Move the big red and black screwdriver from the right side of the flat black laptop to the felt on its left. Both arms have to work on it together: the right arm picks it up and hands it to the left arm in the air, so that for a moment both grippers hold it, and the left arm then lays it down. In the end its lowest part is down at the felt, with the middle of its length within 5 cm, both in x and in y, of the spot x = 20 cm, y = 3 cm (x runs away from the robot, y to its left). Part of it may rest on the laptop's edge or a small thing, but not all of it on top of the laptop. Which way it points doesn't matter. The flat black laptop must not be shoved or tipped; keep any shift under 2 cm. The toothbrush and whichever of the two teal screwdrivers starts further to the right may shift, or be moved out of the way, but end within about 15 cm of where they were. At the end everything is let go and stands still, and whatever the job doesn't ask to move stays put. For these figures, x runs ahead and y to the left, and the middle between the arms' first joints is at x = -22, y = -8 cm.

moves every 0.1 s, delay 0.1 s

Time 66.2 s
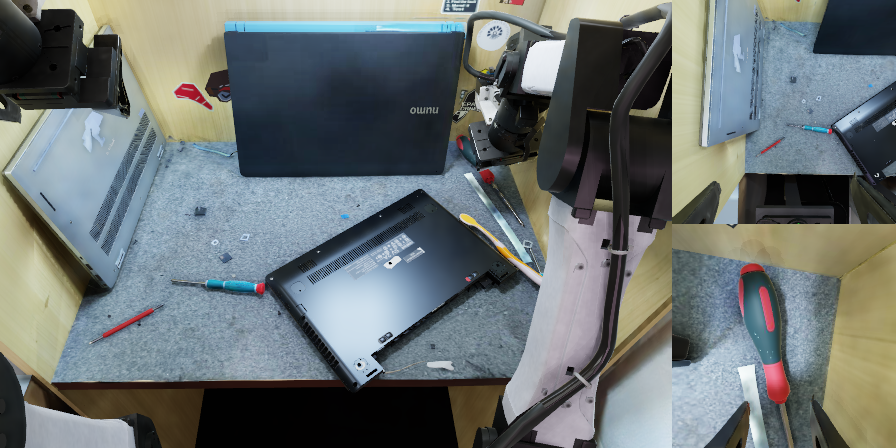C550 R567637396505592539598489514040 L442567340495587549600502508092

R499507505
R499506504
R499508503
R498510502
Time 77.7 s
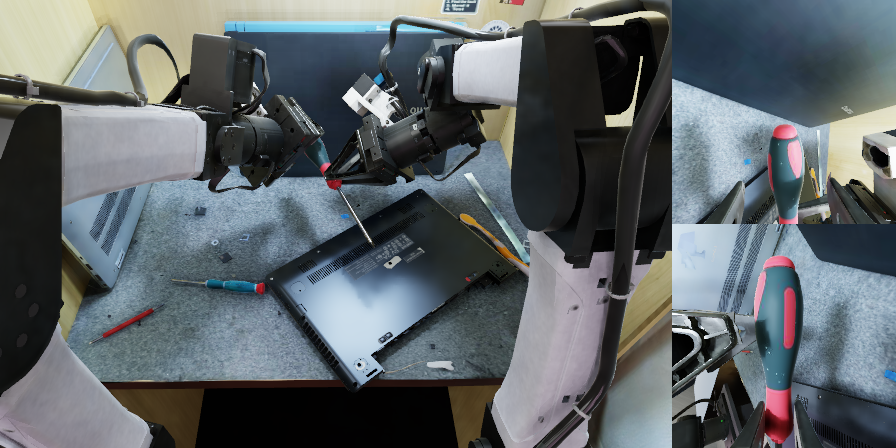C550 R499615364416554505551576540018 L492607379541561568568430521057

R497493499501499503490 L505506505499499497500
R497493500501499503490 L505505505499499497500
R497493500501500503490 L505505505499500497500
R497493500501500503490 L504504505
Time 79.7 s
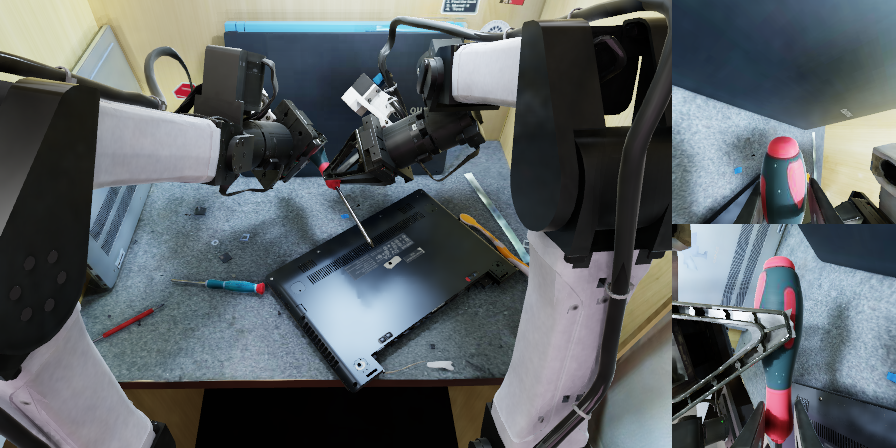C550 R499615364415553505550577540018 L495610381544559568565427521030

R499494499
R499494499
R499494499
R499494499501499502538
R499494499501499502538
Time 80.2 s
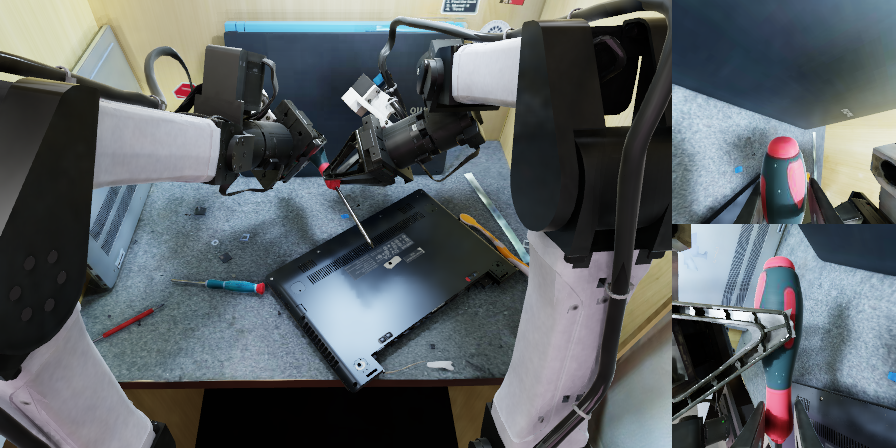C550 R499614364415552505549577540024 L494610381544559567565427522030

R500496500501500500525 L501498502
R503502501501500497500 L502495502504503501490
R505505501501501495500 L503495502504504501490
R505506501500501494500 L503495501504504501490
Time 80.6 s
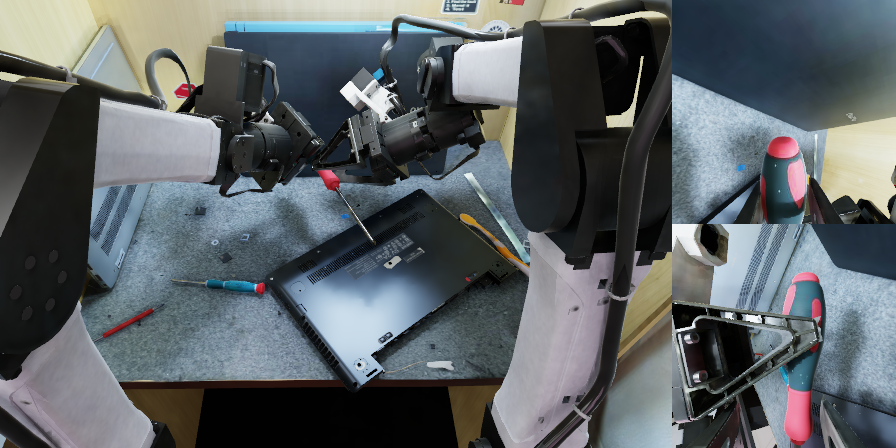C550 R497611364412546504544580540055 L494611381542561567563427526030

R517501500500501494500 L503495501504504501490
R528496498500501494500 L503495501504504501490
R539491498507500494500 L498496501502502502490
R546488500514500494500 L493496500500499502490
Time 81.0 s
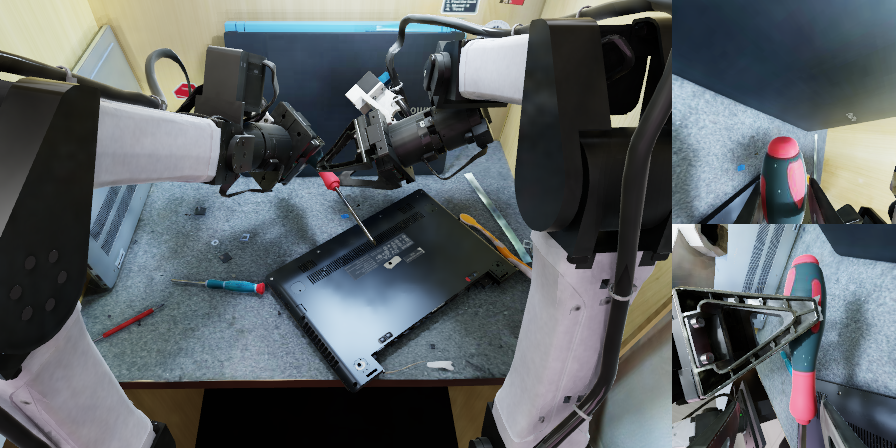C550 R500610362411546502544582536055 L494611381542561567563427526030

R547488496517499493500 L488496500499497503490
R532493497515498493500 L491492502501498502490
R529498494513497493500 L483489503499493503490
R530502489510497494500 L474489502495488505490
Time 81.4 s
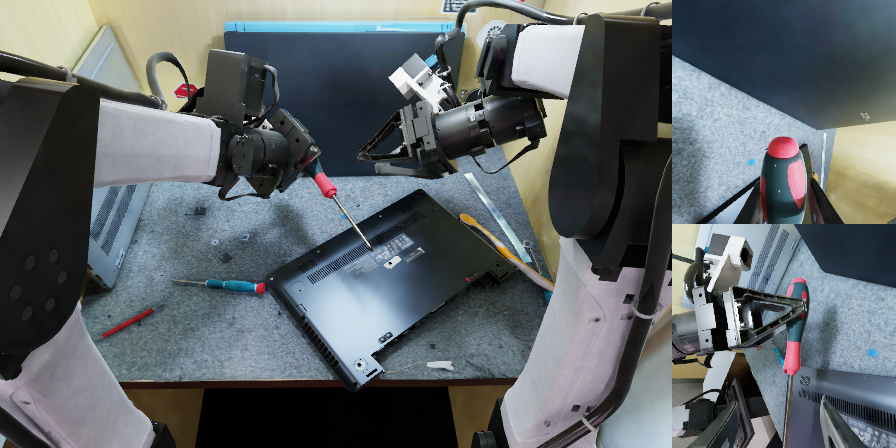C550 R512605361411545510545577545055 L492614379539566564564431533030

R525505491507498494500 L467487503494483506490
R517507495506498493500 L465482506495481506490
R508509494502497493500 L464481506496480507490
R506511493500498494500 L464483505495480507490
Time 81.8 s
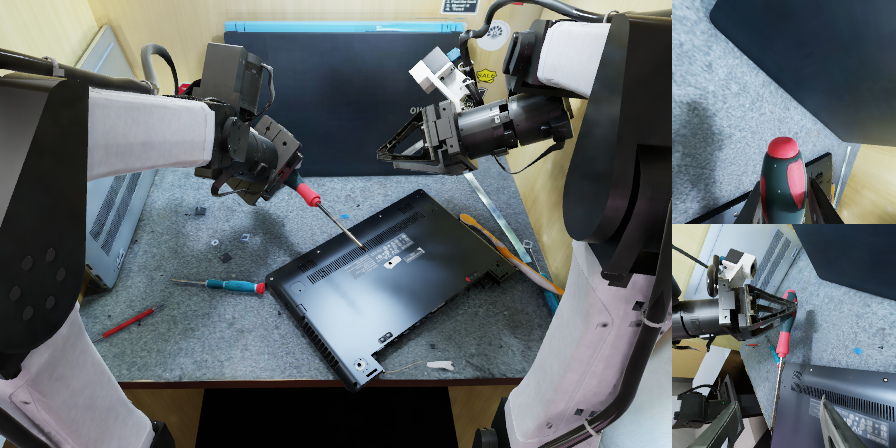C550 R518603361411545513545573551055 L483618376524579556562443553030

R506511494499498494500 L464487504495479507490
R505511494498499494500 L464490504494479507490
R505511494498499494500 L465496503493479507490
R506511494497499494500 L466502503492479507490
